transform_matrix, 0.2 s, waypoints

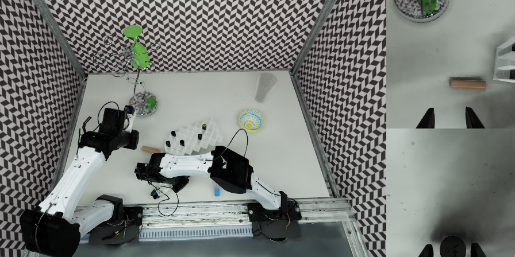R 137 50 18, 20 -31 -93, 83 56 -1, 36. L 266 234 162, 53 -14 -84, -25 -97 0, 30. Camera -155 16 933, 50 -2 -86, -3 -100 0
right matrix: -0.525 0.827 0.201 0.137 0.767 0.562 -0.309 0.050 -0.368 -0.008 -0.930 0.018; gripper: 0.036
left matrix: 0.809 -0.249 0.532 0.266 -0.207 -0.969 -0.138 0.234 0.550 0.001 -0.835 0.162; gripper: 0.030

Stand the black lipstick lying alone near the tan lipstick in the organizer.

right matrix: -0.525 0.828 0.198 0.138 0.765 0.561 -0.316 0.050 -0.373 -0.014 -0.928 0.013; gripper: 0.037
left matrix: 0.808 -0.249 0.533 0.266 -0.207 -0.969 -0.138 0.234 0.551 0.001 -0.835 0.163
